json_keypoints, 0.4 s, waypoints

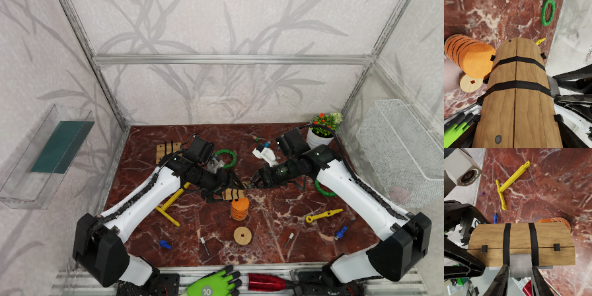R 248 -49 231, 3 69 -72, 37 -68 -64, 23. L 227 24 222, -6 -75 -66, 10 -66 74, 78. Camera -124 66 885, 63 -1 -78, -1 -100 1
{"right": {"points": [245.1, -132.6, 317.3, 240.2, -34.6, 244.8, 256.1, -63.9, 217.1]}, "left": {"points": [234.6, 113.8, 301.0, 231.8, -8.7, 258.7, 221.8, 56.1, 185.6]}}

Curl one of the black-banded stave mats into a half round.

{"right": {"points": [245.2, -132.4, 317.7, 237.7, -30.9, 248.7, 257.9, -67.1, 214.2]}, "left": {"points": [236.0, 113.8, 301.5, 230.3, 3.6, 246.3, 225.0, 40.9, 202.5]}}
